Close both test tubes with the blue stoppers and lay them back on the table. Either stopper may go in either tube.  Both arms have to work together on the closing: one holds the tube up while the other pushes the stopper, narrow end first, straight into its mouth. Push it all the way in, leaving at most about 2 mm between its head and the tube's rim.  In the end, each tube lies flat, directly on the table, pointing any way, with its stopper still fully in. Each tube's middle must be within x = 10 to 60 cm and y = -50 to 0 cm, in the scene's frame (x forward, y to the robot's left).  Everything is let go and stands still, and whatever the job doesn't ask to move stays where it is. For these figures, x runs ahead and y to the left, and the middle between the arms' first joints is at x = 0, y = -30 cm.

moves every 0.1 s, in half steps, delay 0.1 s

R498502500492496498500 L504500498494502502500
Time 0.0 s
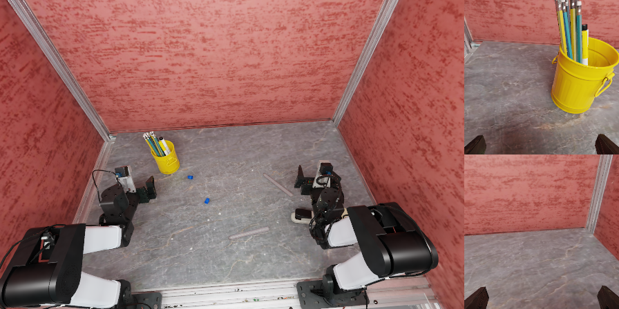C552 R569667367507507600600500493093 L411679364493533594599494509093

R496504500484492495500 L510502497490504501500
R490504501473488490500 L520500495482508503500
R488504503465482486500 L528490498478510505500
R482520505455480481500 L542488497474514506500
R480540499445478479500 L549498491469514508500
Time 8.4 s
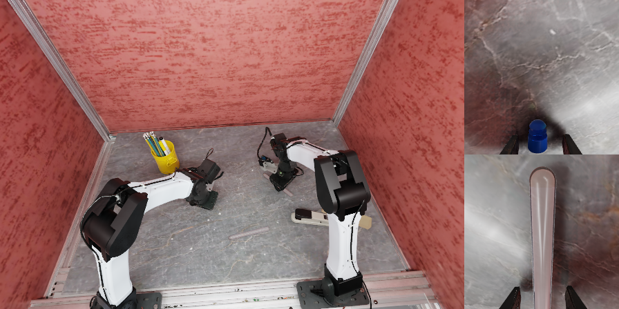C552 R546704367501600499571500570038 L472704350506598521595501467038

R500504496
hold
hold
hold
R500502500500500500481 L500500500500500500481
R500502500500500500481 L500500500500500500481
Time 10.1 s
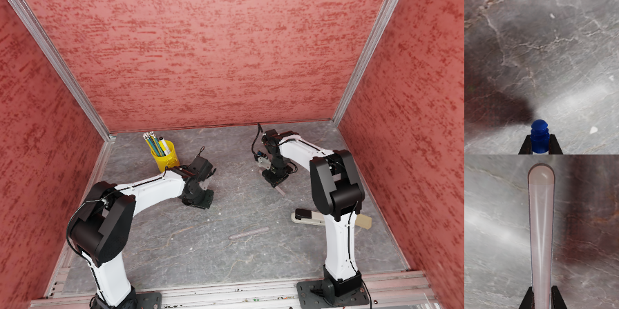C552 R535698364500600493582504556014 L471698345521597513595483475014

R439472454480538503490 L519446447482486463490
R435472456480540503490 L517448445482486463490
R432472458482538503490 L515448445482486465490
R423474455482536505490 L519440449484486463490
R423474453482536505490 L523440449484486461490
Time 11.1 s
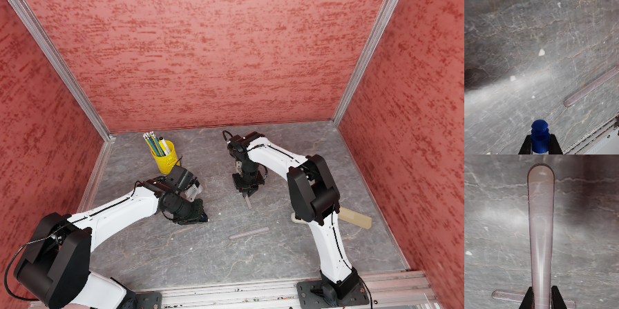C552 R506692350492597478597513520014 L474687324552585500585448497014

R423478455482540503490 L525448457485486457490
R430478458482538503490 L522452461487486459490
R434480460482536503490 L522452467486486461490
R444482466482536501490 L524454475488488461490
R452484471484534501490 L523456481490488463490
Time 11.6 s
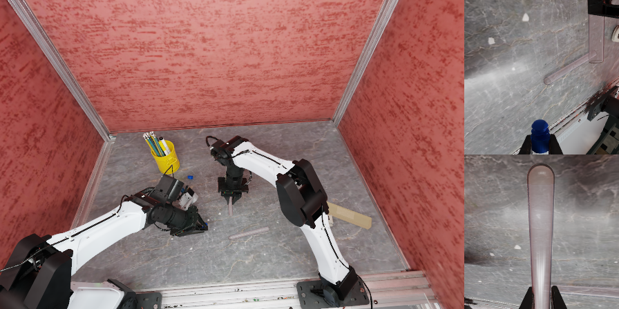C552 R492691343486595472599515500014 L475683316566575498574434510014

R461484476486528501490 L521460485492490467490
R467484478488526501490 L519460489492492469490
R471484484488522503490 L518462495494494470490
R475484486490520503490 L516464497496494472490
R477486489492518503490 L514466495496494474490
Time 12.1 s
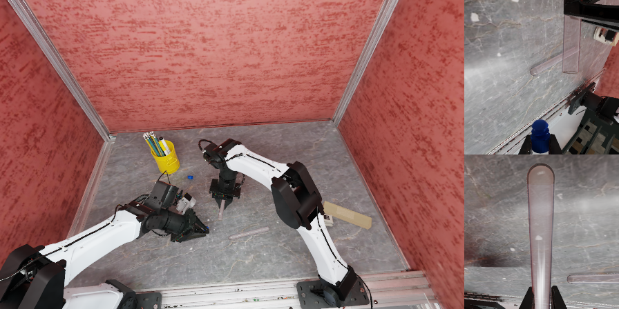C552 R487690339482593468598514484014 L477682313575566497565427520014

R481486489494514504490 L514464497497496476490
R479486489494514504490 L514464501499498478490
R479486489494512504490 L514468505499498478490
R481486489494510504490 L512470503499498480490
R484486493496508504490 L510474503499498482490
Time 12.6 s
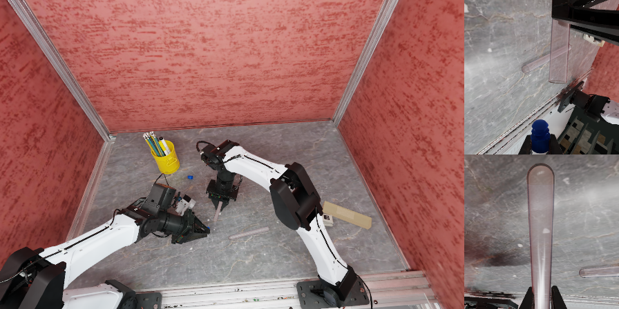C552 R484690336480592466596512475014 L478681313580560498558423524014

R488488497498504506490 L510474501501500486490
R492488500 L510474501503502488490
R492488500 L508474500503502488490
R494488500 L508474498503502488490
R496488500 L508476498503502490490
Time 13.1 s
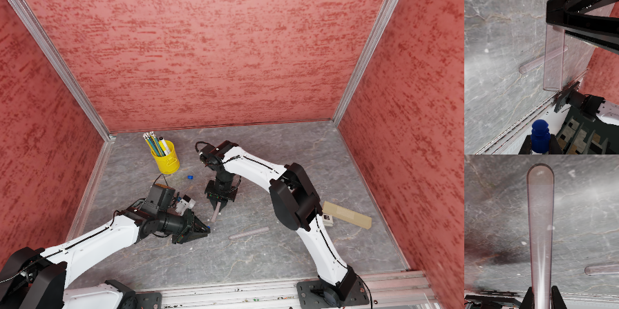C552 R483690336478592466596513474014 L478681313581559499557422525014

R496488500 L506476498503502490490
R496488500 L506476498503502490490
R496488500 L506476498503502490490
R498490500 L506476498503502490490
R498490500 L506476498503502490490
R498490502 L506476498503502490490
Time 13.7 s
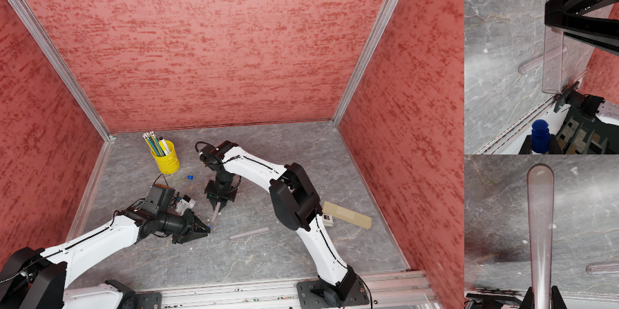C552 R483689336477591466596514474014 L478680313582558499556421525014

R500490502 L506478498503502490490
R500492502 L504484500502502494490
R500492502 L502492500
R500492502 L502496500
R500492502
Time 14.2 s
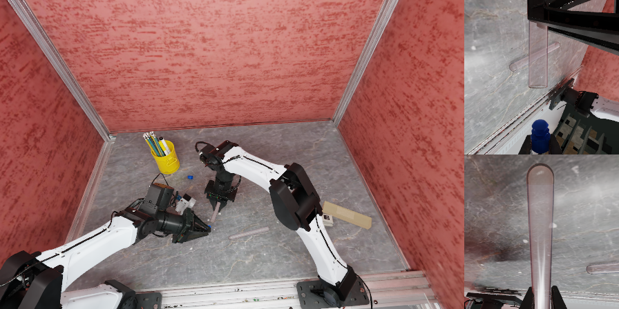C552 R483689336477591466596514474014 L479678313583555499554419524014

R500492502
R500492502
R500492502
R500492502
R500492502
R500492502
R500492500
R502494500
R502494498
R502496498
R500498500 L502502502500500498490
R500502500 L504504506500498496490
L505508508
L505512510498498496490
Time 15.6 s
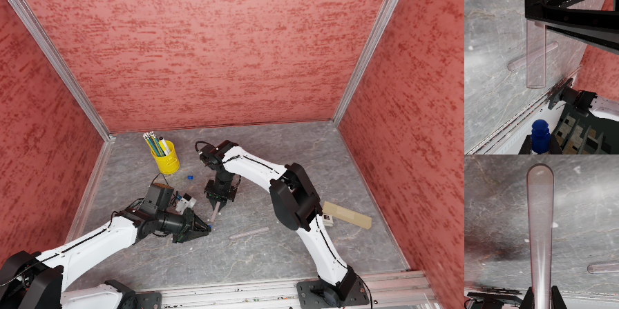C552 R482689336477591466596514474014 L479677314584554499552418523014

L503518512
L503522512496498498490
L503520516
L503516518
L501514514
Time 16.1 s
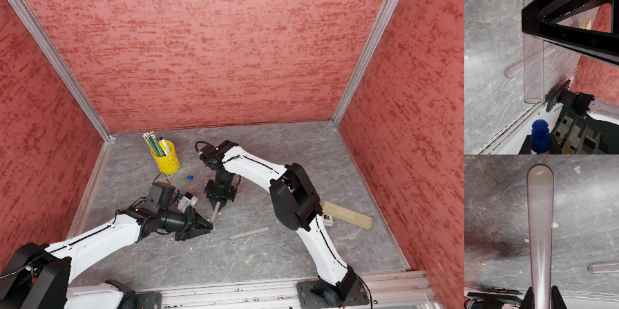C552 R482689336477591466596514474014 L480679316585553499551418524014

L499510512
L499504510
L502504508
L502504508
L502504508
L502506506
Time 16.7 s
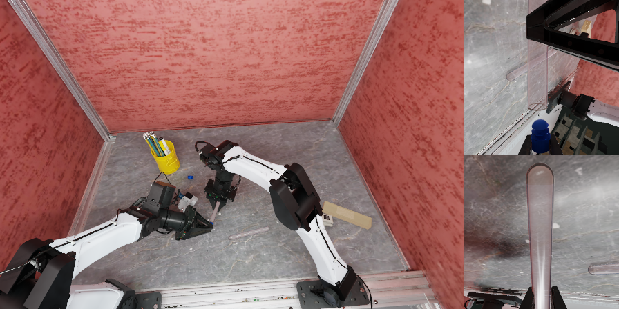C552 R482689336477591466595515474014 L480680316585553499551418524014

L502506506
L502506506
L502506506
L500506506
L500504506
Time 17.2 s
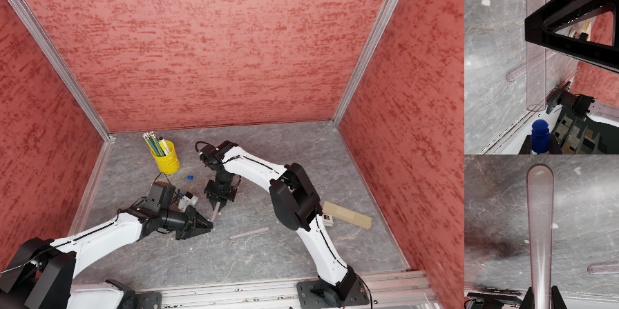C552 R482689336477591466595515474014 L480680317585553499551418524014

L500502504
L500502504
L500502506
L500502506
L500502504
L500502504
L500502504
L500502506
L500502506
L502504508
L501506510
L501506512
L503506514
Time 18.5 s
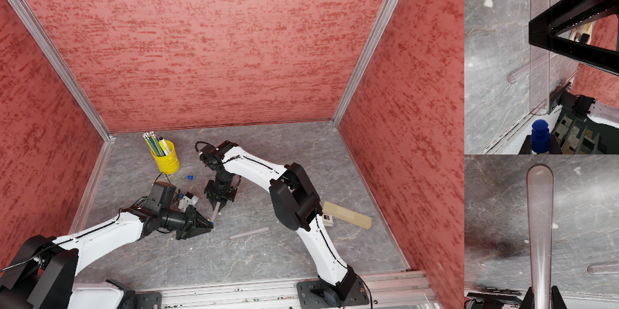C552 R482689336477591466595515474014 L480681317585553499551418525014

L503504516
L503504518
L503504516
L501502510
L502500506
